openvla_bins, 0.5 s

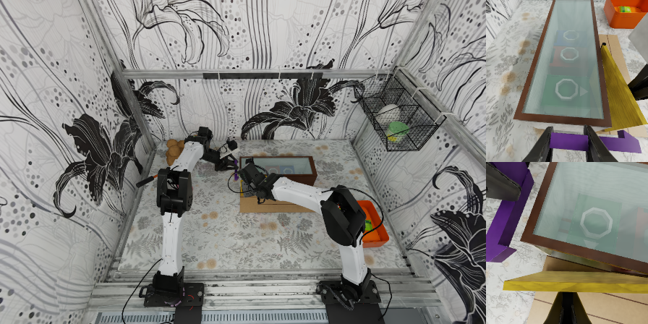R 36 103 960, -14 4 99, 97 -19 15, 8. L -35 11 992, 83 31 47, 8 76 -65, 29. Camera 908, 0 -64 -77

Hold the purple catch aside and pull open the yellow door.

142 143 118 127 92 81 18 128 129 128 127 128 128 75
